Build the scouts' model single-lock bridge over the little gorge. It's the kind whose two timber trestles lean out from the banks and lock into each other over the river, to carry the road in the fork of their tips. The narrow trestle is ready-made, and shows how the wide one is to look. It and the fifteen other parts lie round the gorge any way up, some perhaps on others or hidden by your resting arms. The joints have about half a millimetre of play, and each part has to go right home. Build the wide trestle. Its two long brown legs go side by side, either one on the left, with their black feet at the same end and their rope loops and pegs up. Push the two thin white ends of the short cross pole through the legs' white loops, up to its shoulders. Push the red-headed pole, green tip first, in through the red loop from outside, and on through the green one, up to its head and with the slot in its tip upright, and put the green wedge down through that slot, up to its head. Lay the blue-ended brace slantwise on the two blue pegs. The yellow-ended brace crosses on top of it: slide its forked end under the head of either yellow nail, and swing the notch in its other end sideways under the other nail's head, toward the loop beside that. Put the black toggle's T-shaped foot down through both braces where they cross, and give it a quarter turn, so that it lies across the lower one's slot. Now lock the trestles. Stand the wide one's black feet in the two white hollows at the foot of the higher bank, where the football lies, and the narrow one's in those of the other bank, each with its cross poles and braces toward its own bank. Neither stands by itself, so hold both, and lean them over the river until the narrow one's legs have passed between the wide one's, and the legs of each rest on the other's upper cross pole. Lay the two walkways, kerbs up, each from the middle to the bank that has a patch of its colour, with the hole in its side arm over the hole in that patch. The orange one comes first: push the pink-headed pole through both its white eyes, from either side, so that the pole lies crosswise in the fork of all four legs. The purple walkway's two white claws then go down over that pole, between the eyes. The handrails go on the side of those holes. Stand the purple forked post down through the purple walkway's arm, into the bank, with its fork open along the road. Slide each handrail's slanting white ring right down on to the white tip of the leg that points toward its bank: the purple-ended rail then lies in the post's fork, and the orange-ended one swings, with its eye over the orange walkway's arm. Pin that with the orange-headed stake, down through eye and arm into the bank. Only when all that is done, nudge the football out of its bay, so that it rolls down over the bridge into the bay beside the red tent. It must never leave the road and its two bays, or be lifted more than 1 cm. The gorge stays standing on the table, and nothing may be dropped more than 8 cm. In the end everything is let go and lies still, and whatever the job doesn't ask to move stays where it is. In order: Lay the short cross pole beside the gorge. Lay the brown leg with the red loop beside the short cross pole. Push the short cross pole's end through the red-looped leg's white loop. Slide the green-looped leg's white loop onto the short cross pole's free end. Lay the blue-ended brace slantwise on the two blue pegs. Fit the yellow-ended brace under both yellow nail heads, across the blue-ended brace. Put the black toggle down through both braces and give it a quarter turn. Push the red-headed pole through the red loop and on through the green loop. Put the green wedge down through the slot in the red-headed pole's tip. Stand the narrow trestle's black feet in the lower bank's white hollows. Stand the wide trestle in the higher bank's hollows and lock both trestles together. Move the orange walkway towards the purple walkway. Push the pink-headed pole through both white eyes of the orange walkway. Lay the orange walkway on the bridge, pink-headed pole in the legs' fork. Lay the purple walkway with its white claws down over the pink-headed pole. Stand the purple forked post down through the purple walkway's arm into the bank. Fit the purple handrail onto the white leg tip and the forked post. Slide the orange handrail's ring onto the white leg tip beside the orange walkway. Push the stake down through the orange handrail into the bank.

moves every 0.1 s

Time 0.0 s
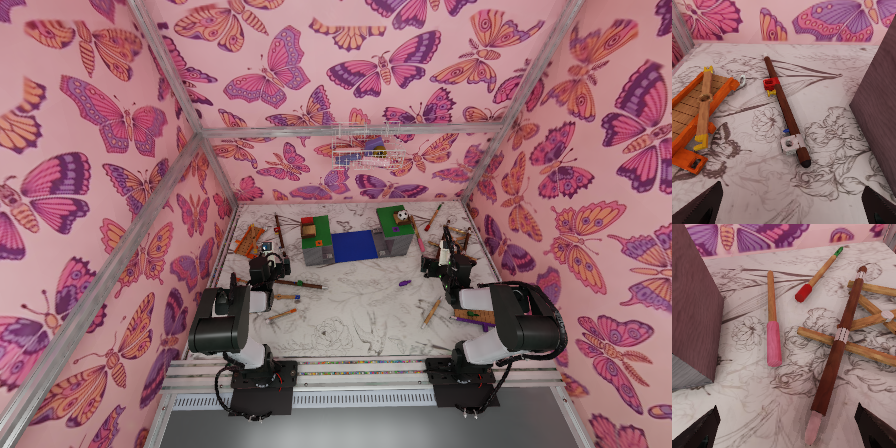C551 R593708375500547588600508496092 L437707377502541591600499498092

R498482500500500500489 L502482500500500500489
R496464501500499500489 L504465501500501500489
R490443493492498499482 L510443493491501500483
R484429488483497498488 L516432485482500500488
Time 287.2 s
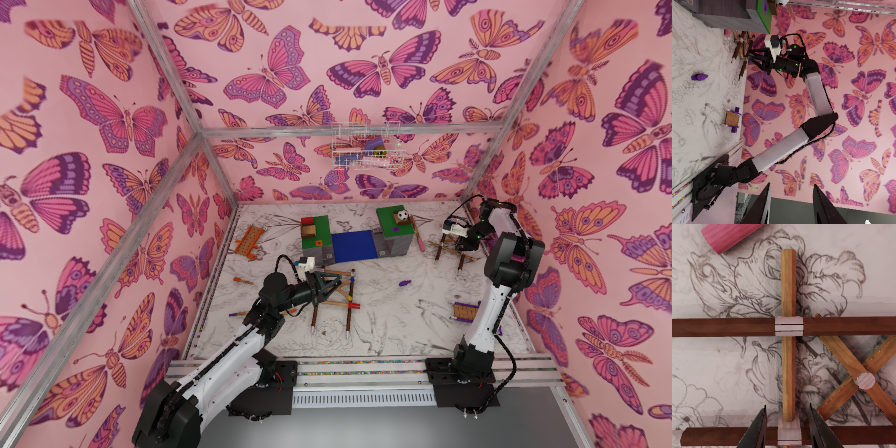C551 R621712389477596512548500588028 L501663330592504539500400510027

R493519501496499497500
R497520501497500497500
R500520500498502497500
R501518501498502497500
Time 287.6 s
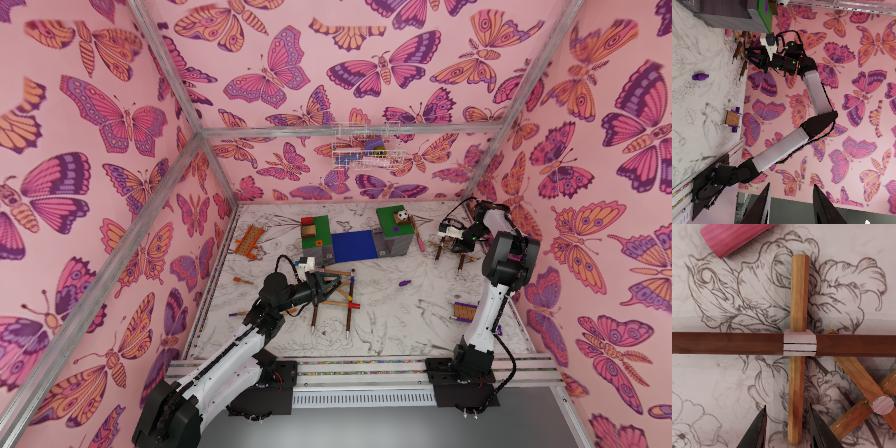C551 R619716389477597510546501589028 L501663330592504539500400510027

R501514502499502498500
R502513504500502497500
R502514504500502498500
R502514504499502498500
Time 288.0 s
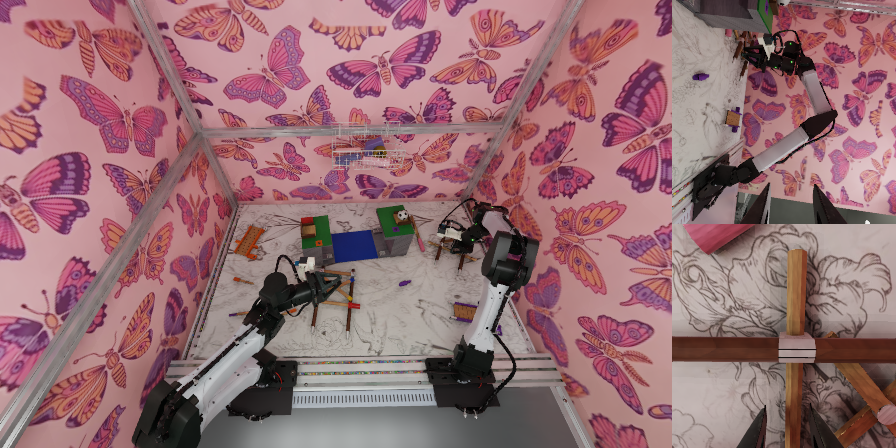C551 R619718390478597512546500589028 L501663330592504539500401510027

R502511504499502498500
R502509502499502498500
R502507502499502498500
R501506501499502498500
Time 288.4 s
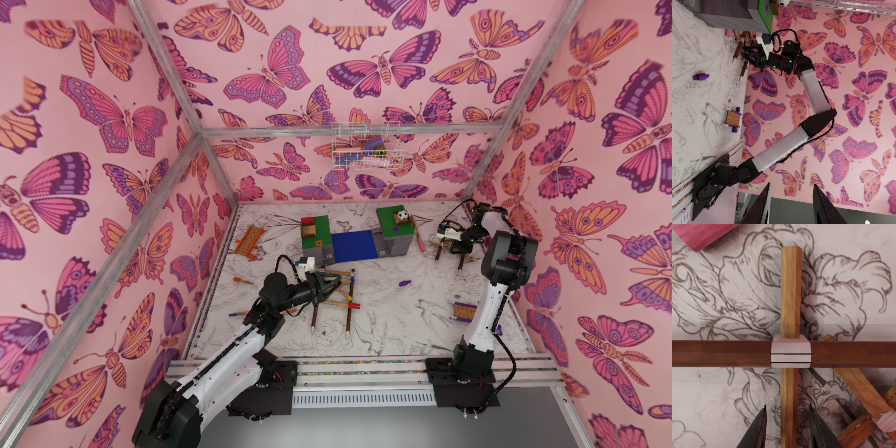C551 R619719390478597512547500589028 L501663330592504539500401510027

R501506500498502498500
R501506500498502498500
R501506500
R500505500
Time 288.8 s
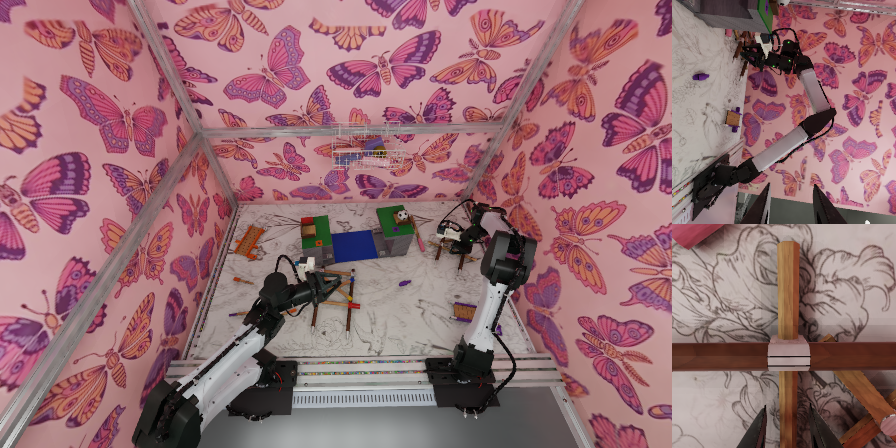C551 R619720390479597511548500588028 L501663330592504539500401510027

R501502500
hold
R500499500500500500471
R500499500500500500471
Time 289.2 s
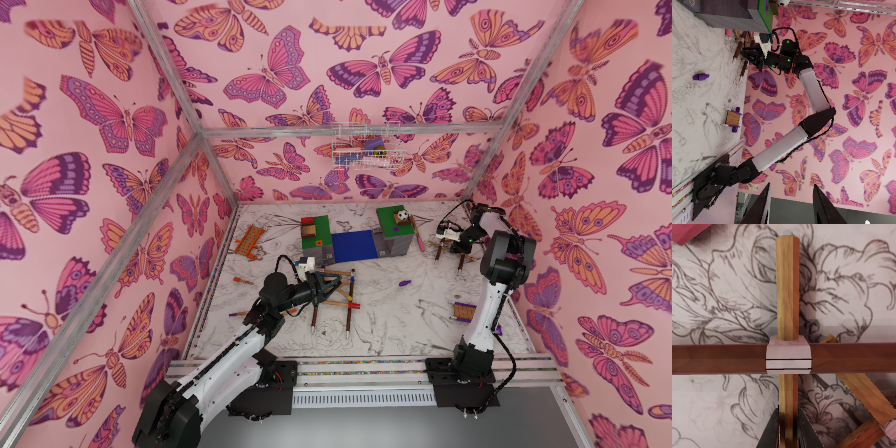C551 R620721390480597511548500588011 L501663330592504539500401510027

R500499500501500500488
R500499500500500500490
R500499500500500500490
R500499500500500500490
R500489502502500500490
R499480504503499499490
R499472503
R499464502
R500461502502500500490
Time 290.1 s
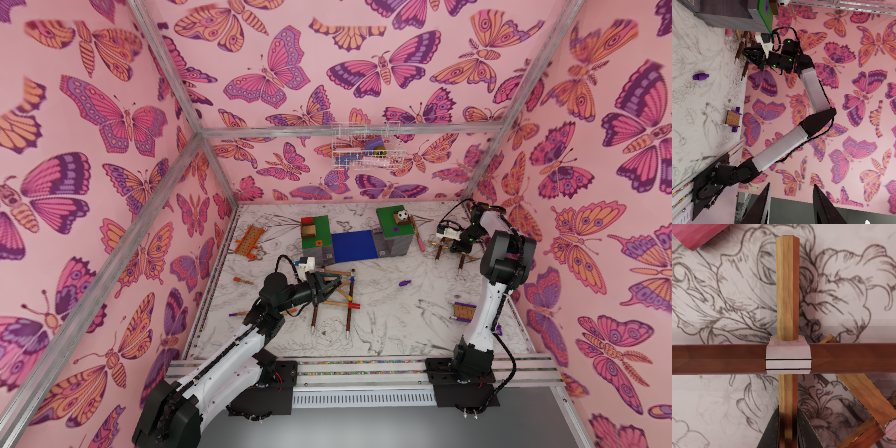C551 R619719390480597509548502588010 L501663330592504539500401510027

R501461501501500500490
R501467501
R500476499
R500483497
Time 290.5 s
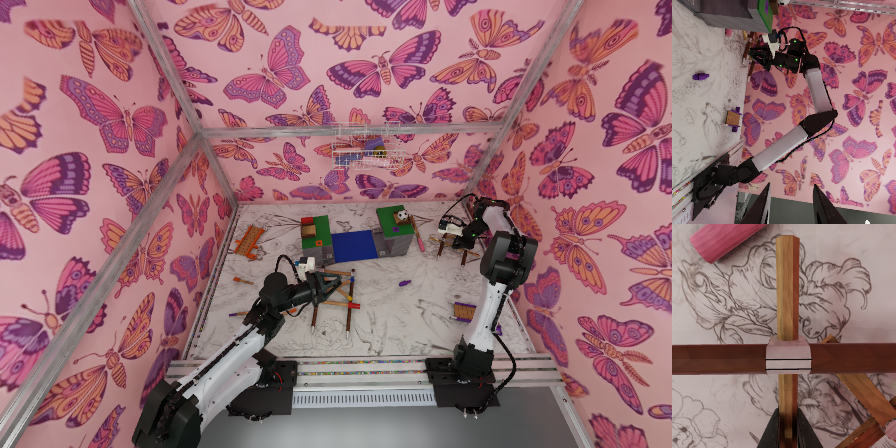C551 R619713390479597509548502588010 L501663330592504539500401510027

R500485499
R501485501503500499490
R501484502503500499490
R501485502504500499490
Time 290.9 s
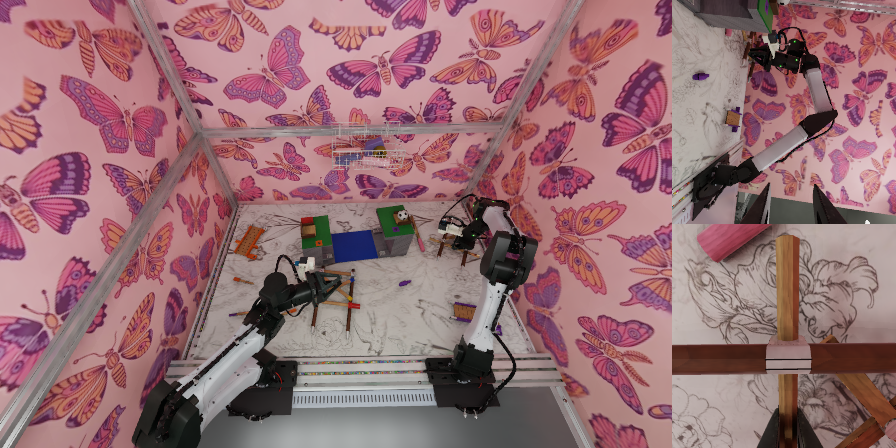C551 R619713390479597508548504588010 L501663330592504539500401510027

R502485503504500499490
R502487503504500499490
R501492503
R500498502
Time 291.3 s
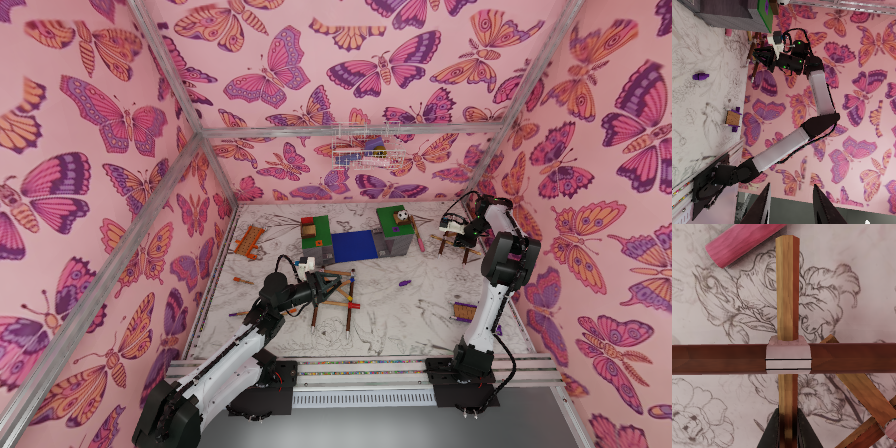C551 R619709390480597511548500588010 L501663330592504539500401510027

R500502501
R500502500
R499502500
R499502500
R499502501
R500502500
R500502500
R500502500
R499502500
R494499485495498500490 L500493500
R488497470491497500490 L501486501501500499500
R478488452489507500490 L500480500
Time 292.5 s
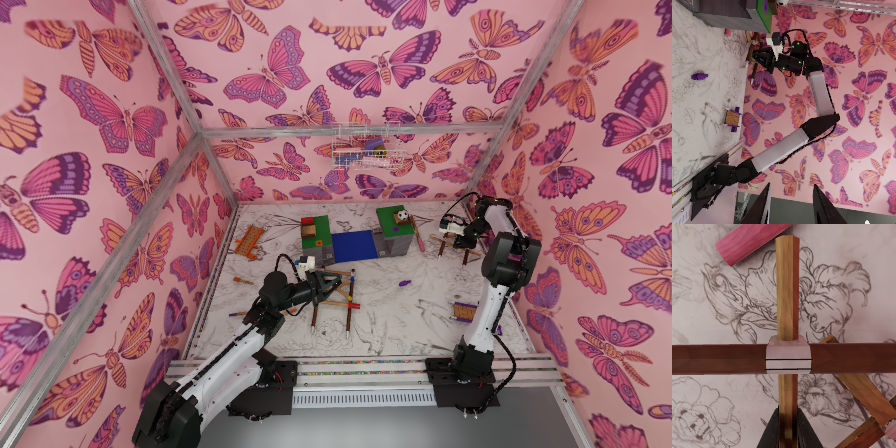C551 R618709387479598508548503588011 L501662330592504539500400510027

R470478440490517499490 L500478500
R465471447496530499490 L510490507
R466471462503539500490 L522503516498500500500
R468478481509544503490 L528518519497500501500
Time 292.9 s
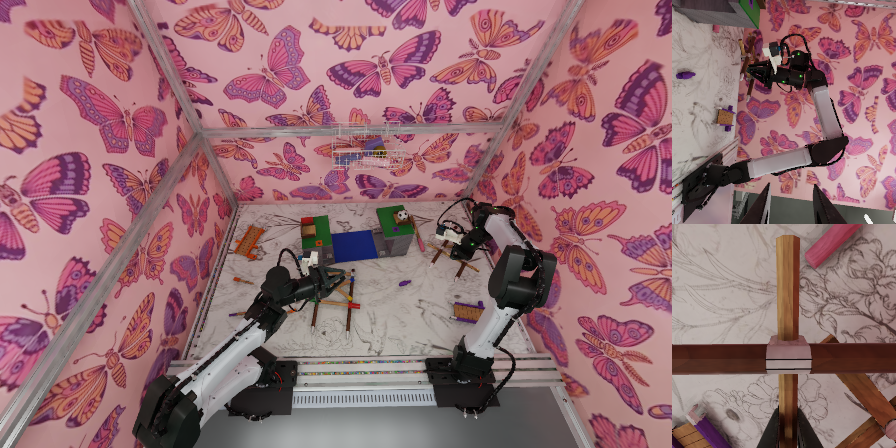C551 R606700369481598509568506573011 L505660332593505536501401511027

R469486492511547507490 L528526520497498501500
R467488503513547513490 L522509516502496498500
R465486511516546517490 L518490512507496494500
R463483516517544522490 L510484510507496494500
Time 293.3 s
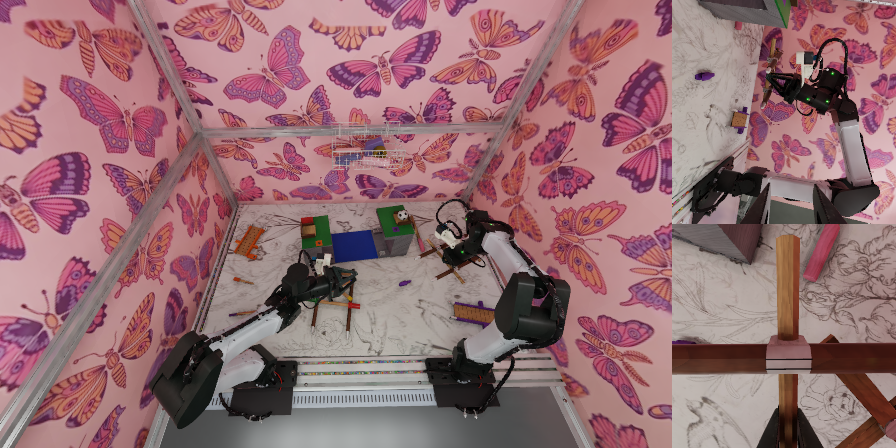C551 R595696364480594528591507540011 L513669335593510535505401515027

R461479520518541525490 L505484509506496495500
R460477522518537529490 L501484507505497495500
R460475524517534532490 L501486505504497496500
R461473523516530533490 L501489504503498497500
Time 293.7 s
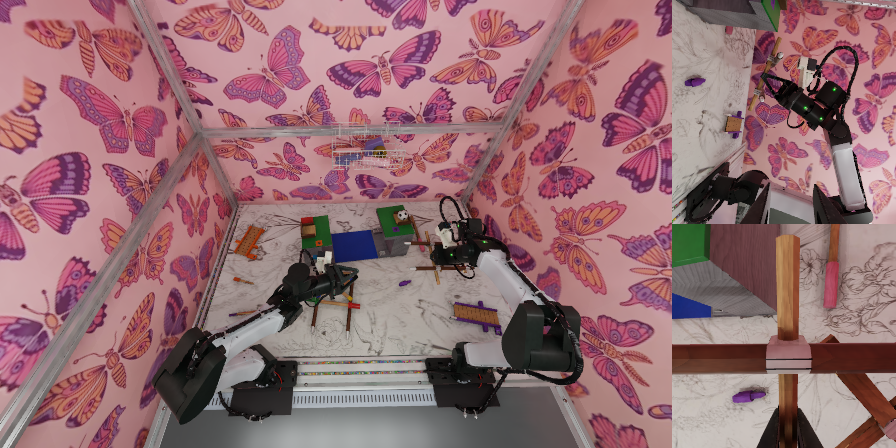C551 R582691365472583548596527510011 L514667337593507537503401512027

R462471523515526534490 L500491503502498497500
R462469521513521534490 L500492503502498497500
R462468520512518534490 L500495501
R461467518511515534490 L500498501
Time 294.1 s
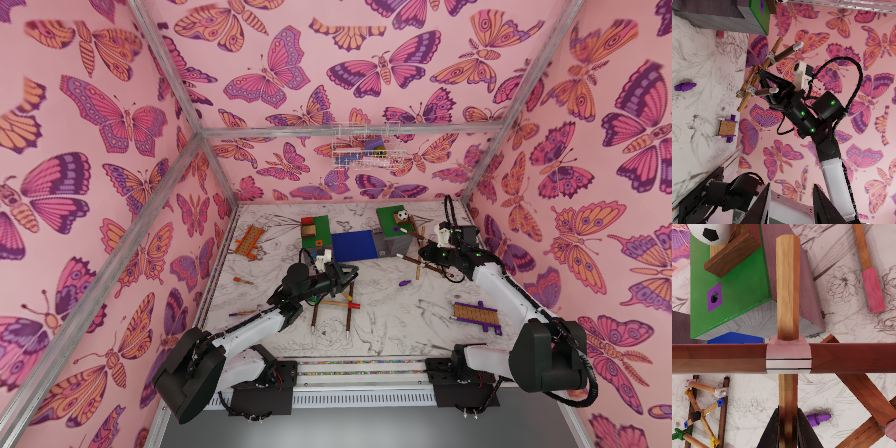C551 R570685367461569561584554494011 L514664337592504538500400510027

R461466515510512534490
R462466512509510534490
R464465511508508533490 L500502499
R464466509507506531490 L500502499
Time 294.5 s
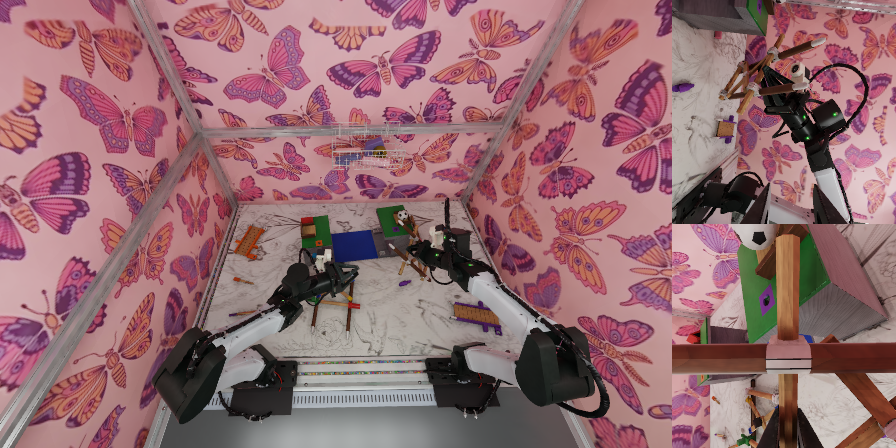C551 R558681367449555566564576487011 L514664338592503539499400510027

R465465507506504531490 L500502499
R465469506505502530490 L500502499
R465472504503502530490 L500502499
R463472502503500529490 L500502499
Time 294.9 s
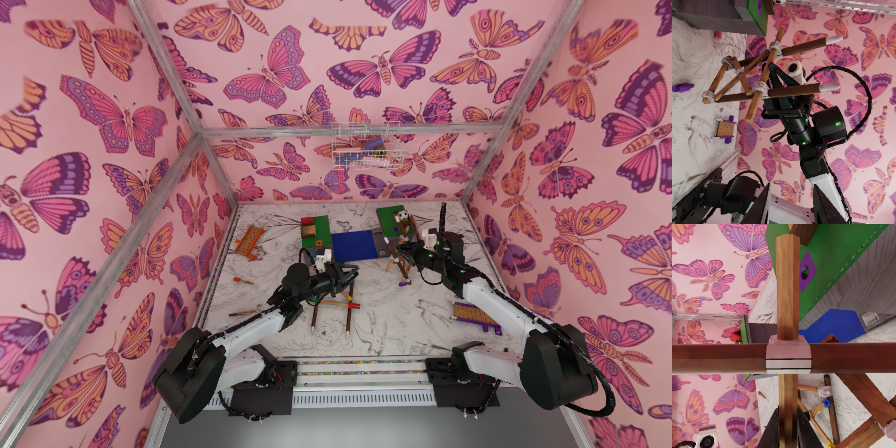C551 R548677365438542566542589483011 L514664338592503539499400510027

R463471500502499529490 L500502499
R463473498502498529490 L500502500
R463476497501497529490 L500502500
R465480496500497527490 L500502500
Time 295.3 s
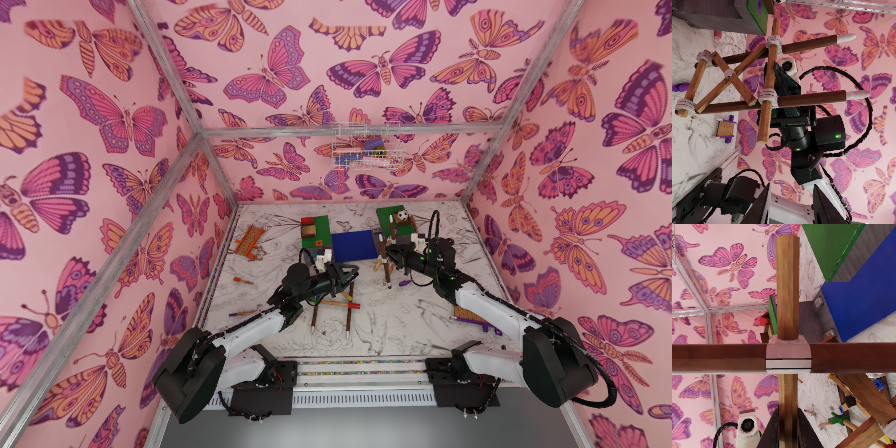C551 R536674362427529562520596478011 L514664337592503539499400510027

R468481496501496526490 L499502500
R475481499505497522490 L500502500
R481482501508498518490
R491479505513500514490
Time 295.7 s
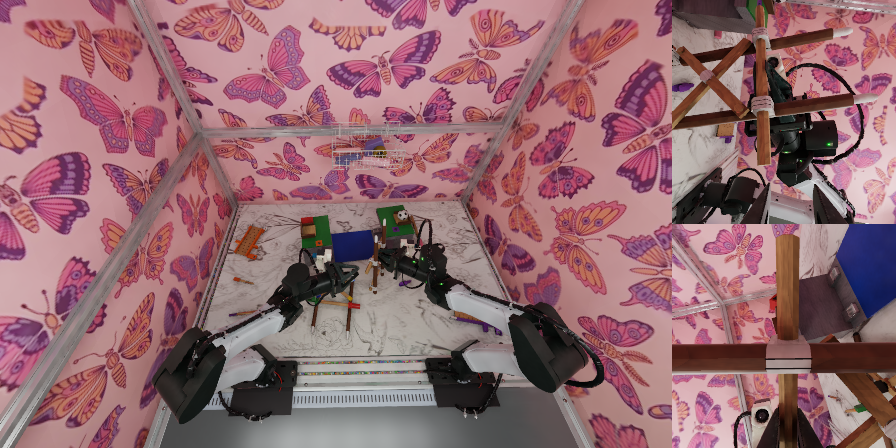C551 R529675360421520558505596474010 L514664337592503539499400510027

R498475508517502510490
R501475508516502508490
R502478507513502506490
R501483505510502505490
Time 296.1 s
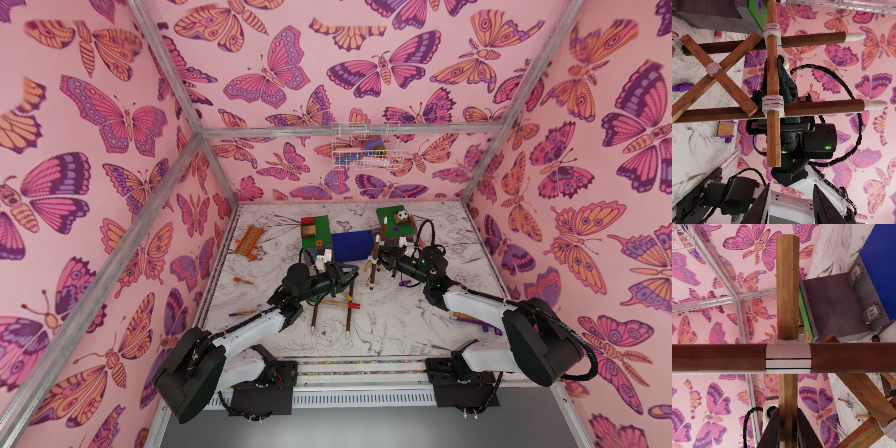C551 R528672361420511559500598481010 L514664337592503539499400510027

R501487504508502504490
R501489504507502503490
R501490504507502503490
R501491504507502503490
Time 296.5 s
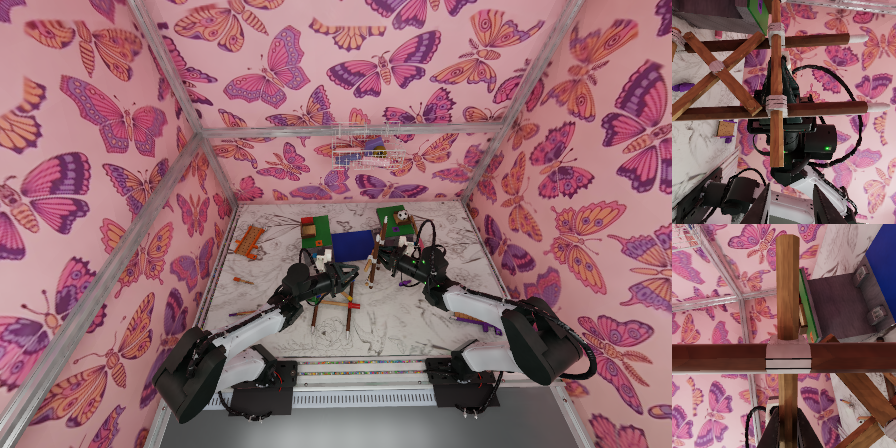C551 R528671361420509559499599483010 L514664337592503539499400510027

R501491503506501502490
R501490502505501502490
R501490502504501502490
R501493501503501501490
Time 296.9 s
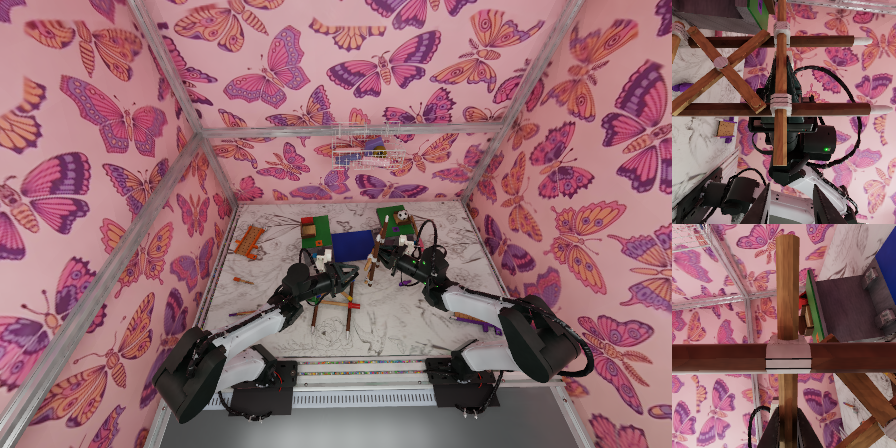C551 R528670361420506560497599487010 L514664337592503539499400510027

R501496501
hold
hold
hold
L505504504
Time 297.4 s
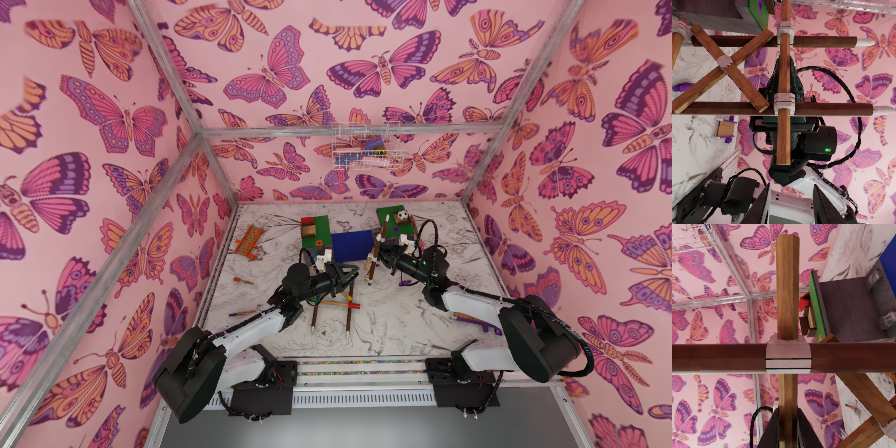C551 R528669361420505560497599488011 L514664338592504539500401510027

L509506507499501501500
L510504507
L511493507502501498500
L512483506505500496500
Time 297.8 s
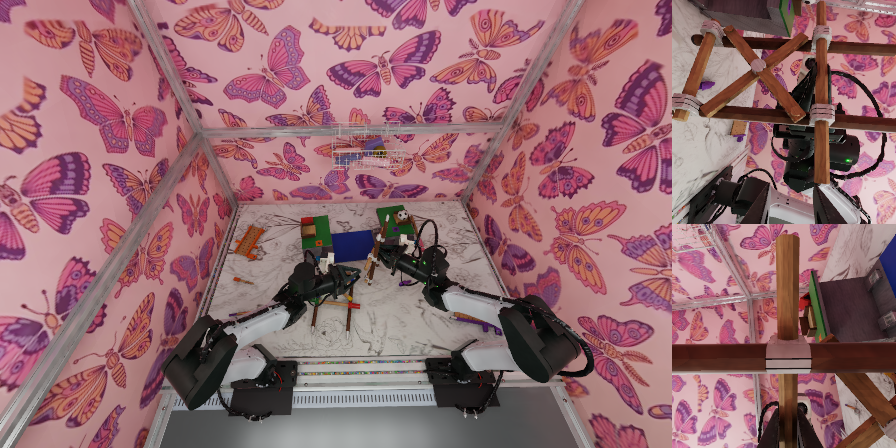C551 R528669361420505560497599488010 L516671339592510537504401516027

L513479507506500495500
L512480508506500495500
L508480507506499495500
L509479507506499495500
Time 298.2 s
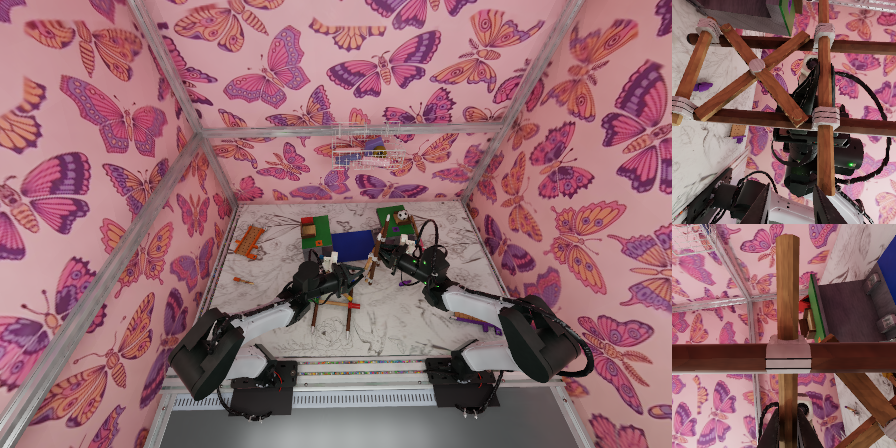C551 R529669362421505561497599488011 L519672340592510537505401516027

R498499498 L510478506506499495500
R498499499 L511478507506499495500
L509478506506499495500
L506477506506499495500
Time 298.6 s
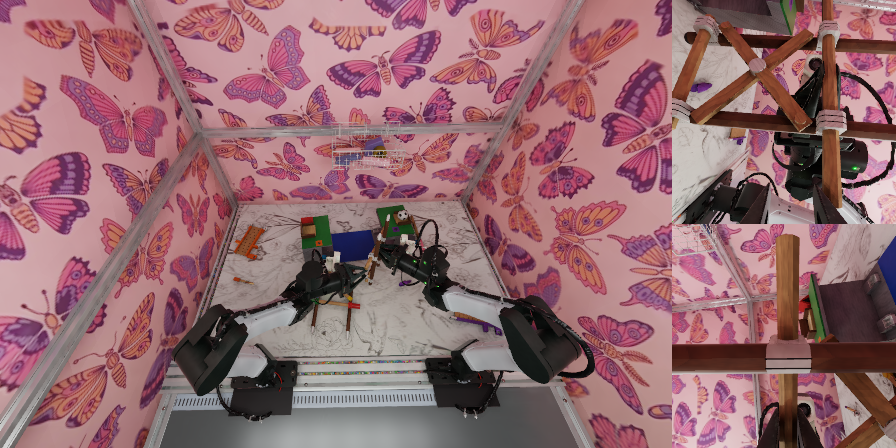C551 R529669362421505561497599488011 L521673340592511537505401516027

L504477505506499494500
L504477505506500494500
L504477505506500494500
L504476505506500494500
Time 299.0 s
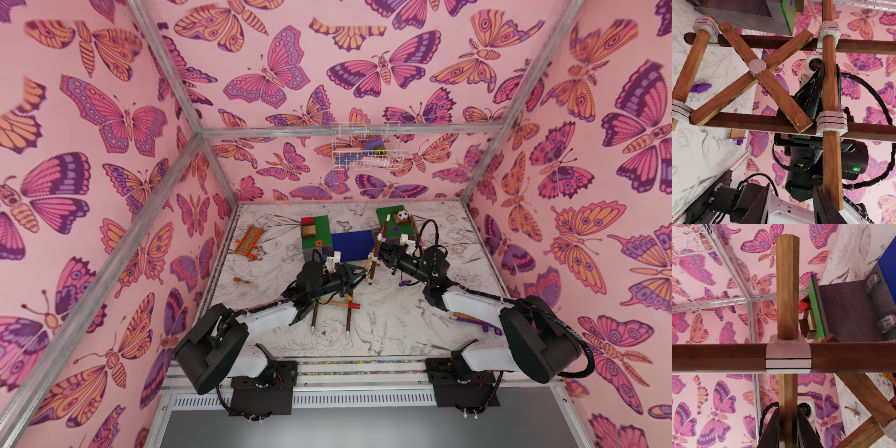C551 R529669362421505561497599488011 L521672340592511537505401516027

L503477504506500495500
L502478503505500495500
R499504499 L502481503505500495500
R499507498 L501484502504500496500
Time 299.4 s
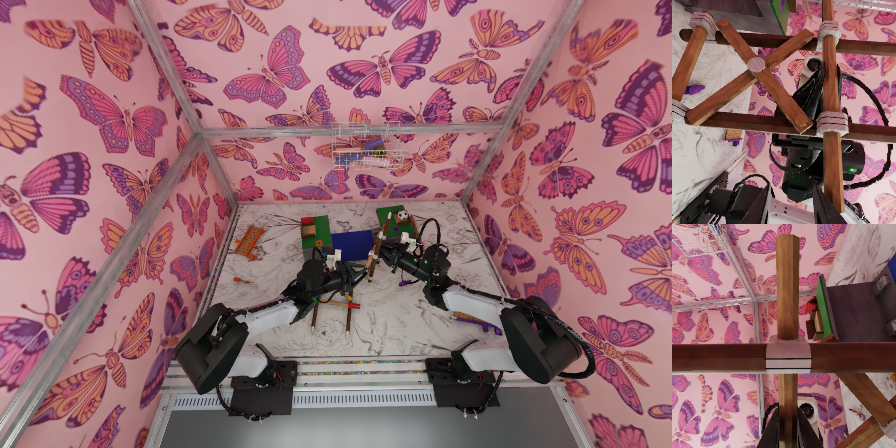C551 R529667363421502562495599491011 L521671341592509537504401515027

R499509498498499498490 L501485501504500496500
R499510498497499498490 L501487501504500497500
R499510498497499498490 L501487501504500497500
R499510498497499498490 L501488501504500497500
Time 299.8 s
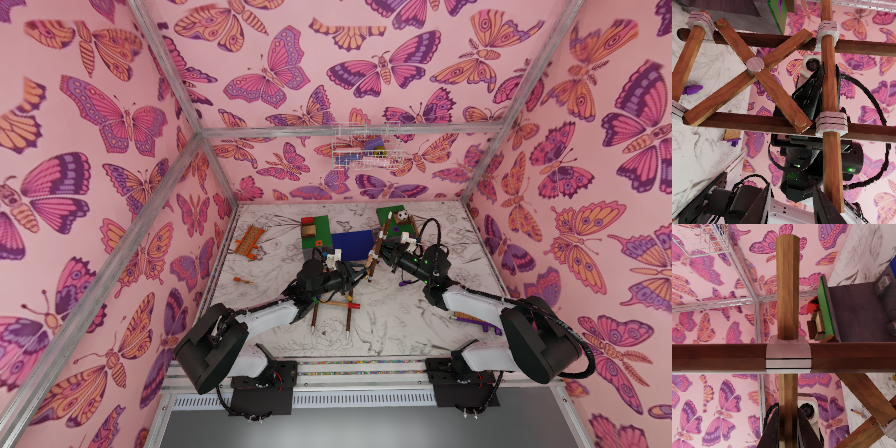C551 R529666363422502562495599490011 L522670341592508537503401514027

R499510498498499498490 L501488501503500497500
R499510498498499498490 L500489501503500497500
R499510498498499498490 L500489501503500497500
R499510498498499498490 L500490501503500498500
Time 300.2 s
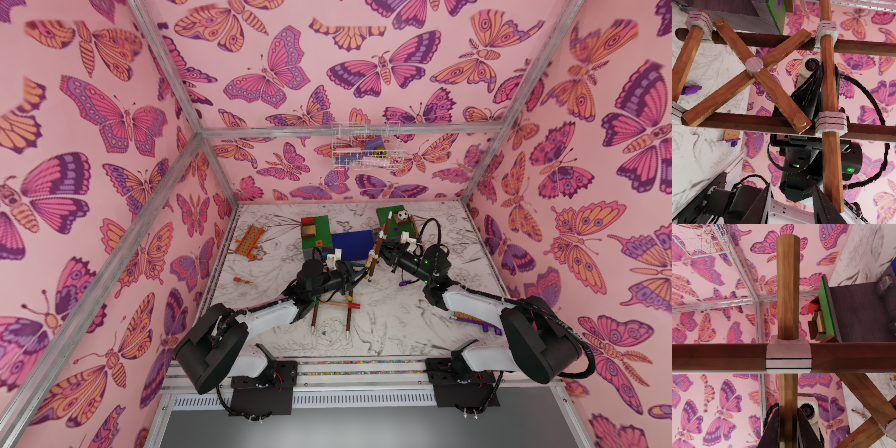C551 R529666363422501562494599491010 L522670341592508537503401514027

R499510498498499498490 L500490501503500498500
R499510498498499498490 L500490500503500498500
R499511498497499497490 L500491500503500498500
R499511498497499497490 L500492500503500498500
R499511498497499497490 L500492500503500498500
R499511498497499497490 L500492500503500498500
R499511498497499497490 L500492500503500498500
R499511498497499497490 L500492500503500498500
R499511498497499497490 L500492500503500498500
R499511498497499497490 L500492500502500498500
R499511498497499497490 L500492500502500498500
R499511498497499497490 L500492500502500498500
R499512498497499497490 L500493500502500498500
R498512498497499497490 L500493500502500498500
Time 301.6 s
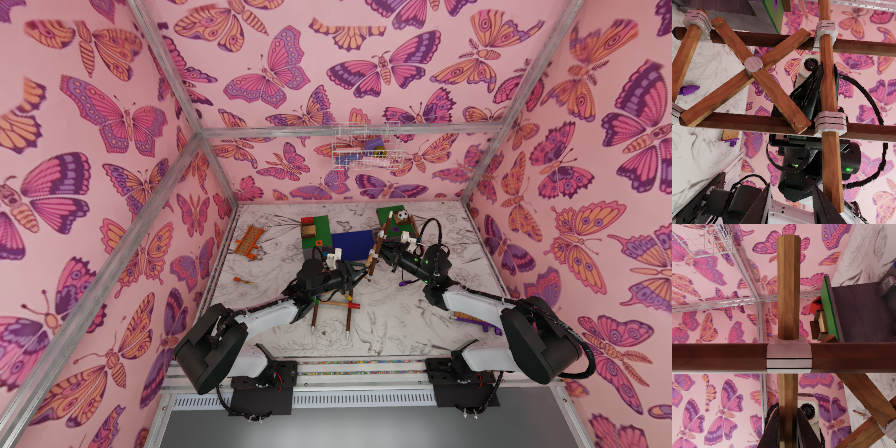C551 R529665363422500562494599491010 L522669341592508537503401514027

R499513498497499497490 L500494500
R499513498497499497490 L500494500
R499514498497499496490 L500495500
R498514498496499496490 L500496500
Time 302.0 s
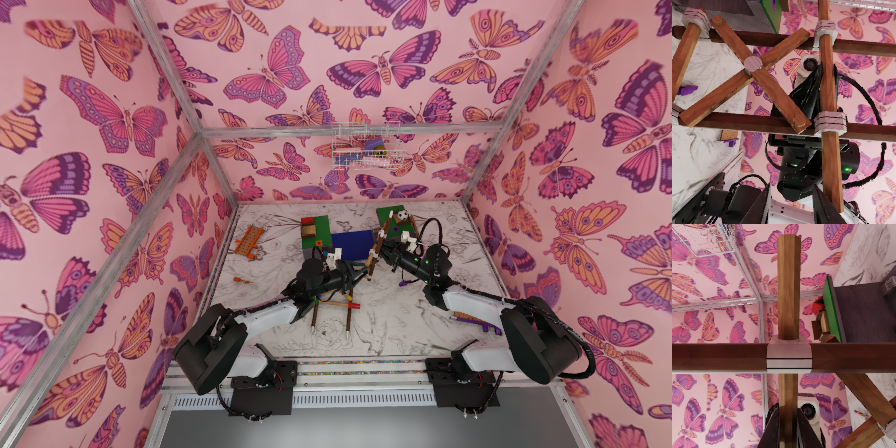C551 R529665363422500562493599492010 L522669341592507537502401513027

R499515498496499496490 L500496500
R499515498496499496490 L500496500
R499515498496499496490 L500496500
R498515498496499496490 L500496501
R498515498496499496490 L500496500502500499472
R499515498496499496490 L500496500502500499472
R499511498497499497490 L500501500501500500490
